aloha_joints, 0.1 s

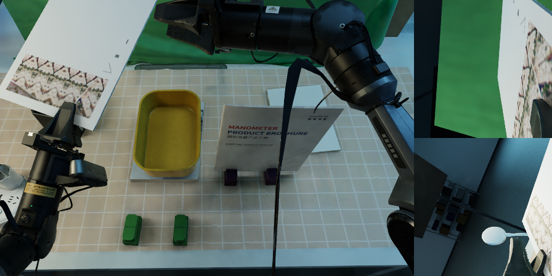R joints 26 103 -111 73 53 -6, 367 61 442, 25 96 -11, 41 -20 -89, 45. L joints -7 61 -15 7 -59 82, 312 249 298, 94 -19 29, 27 -10 -96, 6. Camera -4 5 732, 52 1 -86, 1 -100 -1
[-0.129, 1.062, -0.270, 0.128, -1.034, 1.439, 0.06, 0.446, 1.800, -1.939, 1.267, 0.931, -0.108, 0.45]

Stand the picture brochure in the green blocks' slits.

[-0.274, 1.019, -0.402, 0.068, -0.993, 1.458, 0.00, 0.446, 1.800, -1.939, 1.267, 0.931, -0.108, 0.45]
